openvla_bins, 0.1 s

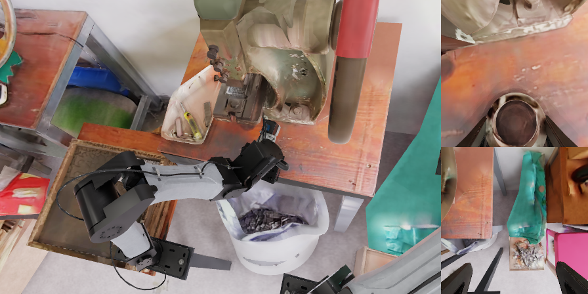R 387 9 498, 36 -11 93, 93 16 -34, 92. L 132 21 903, 47 -27 84, 86 34 -37, 56. Camera 870, -25 -35 -90

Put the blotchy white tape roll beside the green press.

128 128 128 128 128 128 255 128 128 128 128 128 128 232
